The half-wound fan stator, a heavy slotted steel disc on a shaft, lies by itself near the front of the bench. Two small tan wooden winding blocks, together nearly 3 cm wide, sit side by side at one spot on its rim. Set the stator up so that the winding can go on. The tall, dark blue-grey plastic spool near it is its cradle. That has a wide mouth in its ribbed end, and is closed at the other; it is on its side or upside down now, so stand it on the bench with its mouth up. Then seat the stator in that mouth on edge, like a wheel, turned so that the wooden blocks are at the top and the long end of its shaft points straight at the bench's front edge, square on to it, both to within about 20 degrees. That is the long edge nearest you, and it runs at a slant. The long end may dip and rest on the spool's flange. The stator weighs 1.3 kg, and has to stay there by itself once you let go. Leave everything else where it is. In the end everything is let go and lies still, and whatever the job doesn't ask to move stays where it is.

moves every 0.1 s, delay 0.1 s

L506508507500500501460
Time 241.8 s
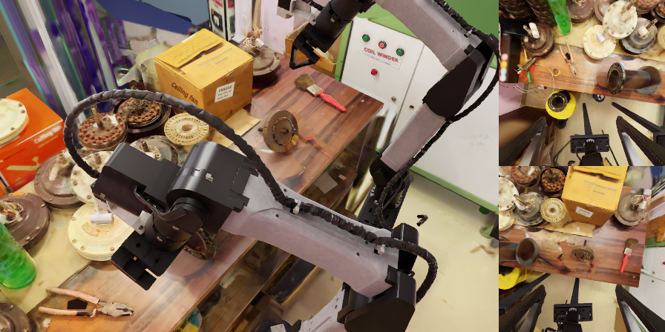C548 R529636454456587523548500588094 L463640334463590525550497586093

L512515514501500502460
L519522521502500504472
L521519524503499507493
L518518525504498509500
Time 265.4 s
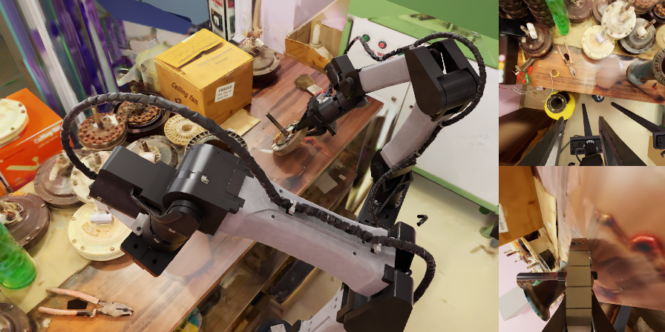C548 R532699455425566499564573478019 L463641335464589526551495586047

R507502504514491517490
R505503506513491516490
R503503506513492514490
R501502507513492512490
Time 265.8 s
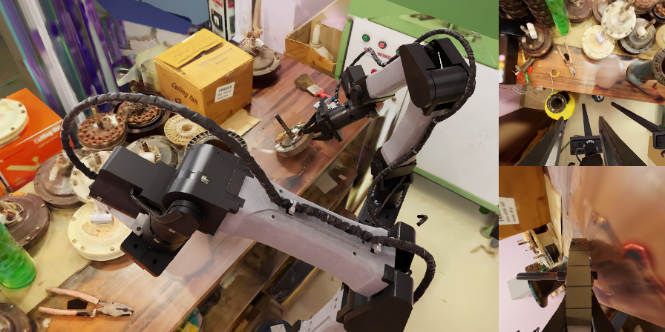C548 R535701455416555498554582484019 L463641335464589526551495586047

R500502508514493511490
R500503510514494510490
R501504510514494510490
R501502510513496507490
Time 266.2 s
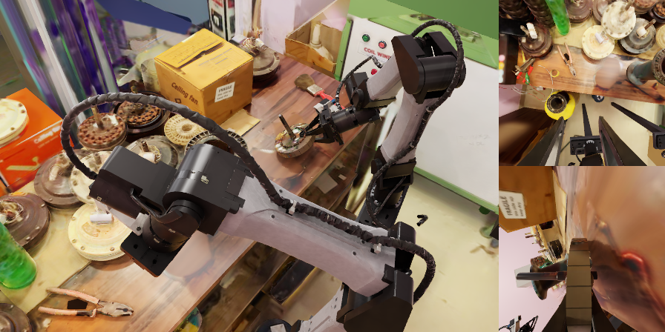C548 R536702455411546497546588490019 L463641335464589526551495586047

R500500509512497504490
R499498508511498502490
R499498508509499501490
R499498508509499501490
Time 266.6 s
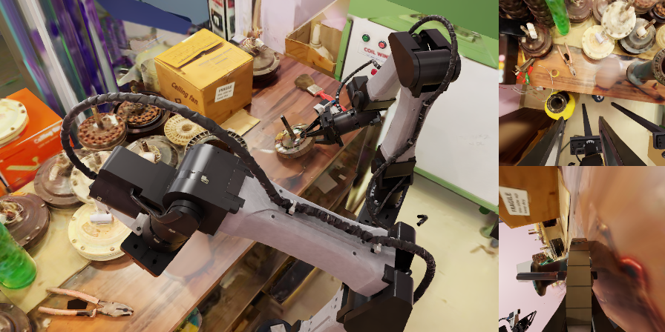C548 R536703456409542496542590494019 L463641335464589526551495586047

R499498508508499501490
R499498508508499501490
R499498508506500501490
R500498507505500500490
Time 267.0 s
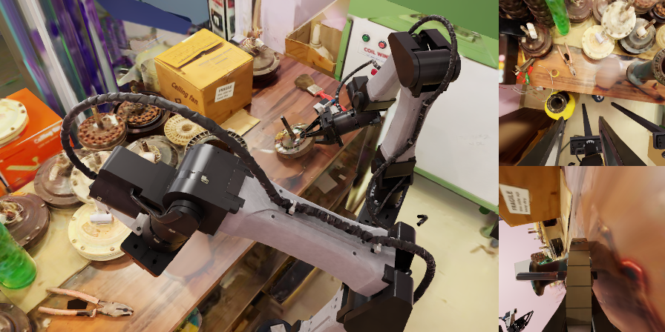C548 R536703456409542497542591497019 L463641335464589526551495586047

R500497505503500501490
R500497503
R500497502
R500497503
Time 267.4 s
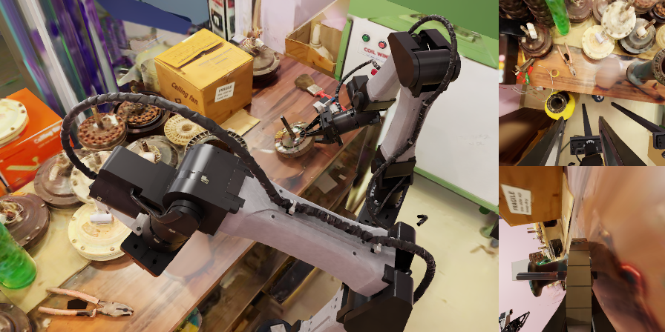C548 R536704457409542498542591500019 L463641335464589526551495586047

R500497502
R500498502
R500498502
R500497502
R499498502
R499498502
R499498501
R499498501
R499498501
R499498501
R499499500500500500531
R499499500500500500531
R499500499500500501525
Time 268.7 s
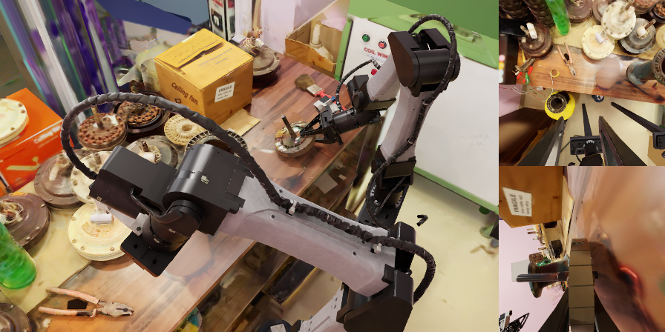C548 R536704458410543499543590501036 L463641335464589526551495586047

R498499496
R509496496
R521493496499498502500
R530481495499496500500
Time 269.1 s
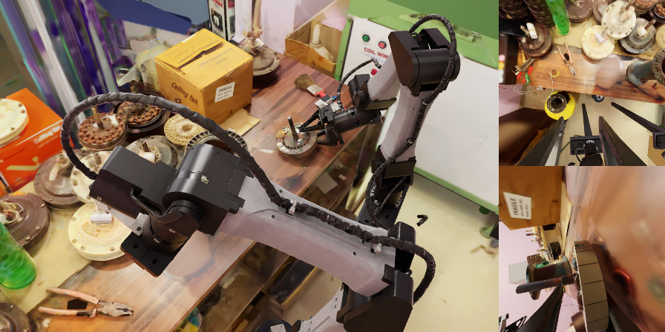C548 R538704460410544501544590501049 L463641335464589526551495586047

R533472488499493497500
R519468477500487491500
R505466469500483486500
R495470464500480480500
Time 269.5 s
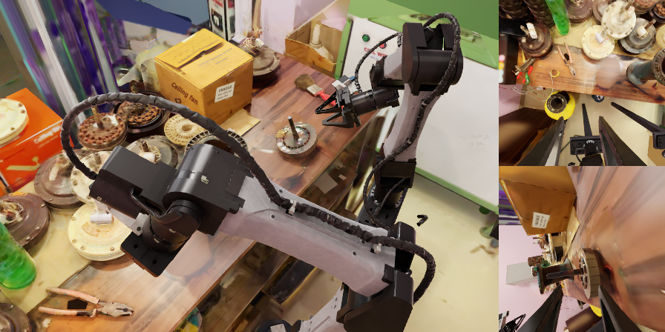C548 R548691467412547505547587513049 L463641335464589526551495586047

R494475466499481476500
R496481470499483474500
R498485472499485472500
R498489474499486471500
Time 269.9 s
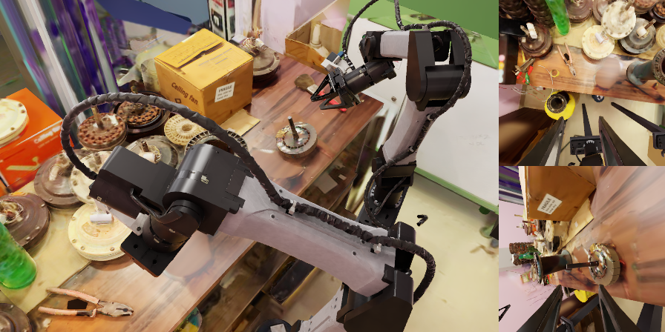C548 R543680465420560497557577529049 L463641335464589526551495586047

R499490476500487470500
R500493478501488470500
R502494480502489469500
R503497482503489469500
